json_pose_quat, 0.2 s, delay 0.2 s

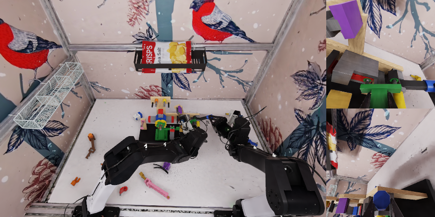R 416 -228 180, 88 44 -19, 1 -41 -91, 18. L 390 -125 159, 97 -12 -23, 0 -88 47, 19. Camera -120 -6 802, 70 4 -72, 3 -100 -2
{"right": {"position": [0.416, -0.228, 0.180], "rotation": [0.470, -0.722, 0.274, -0.428], "gripper": 0.018}, "left": {"position": [0.390, -0.125, 0.159], "rotation": [0.191, 0.769, 0.147, 0.592], "gripper": 0.019}}

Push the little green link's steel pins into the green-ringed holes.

{"right": {"gripper": 0.005}, "left": {"position": [0.397, -0.123, 0.161], "gripper": 0.006}}
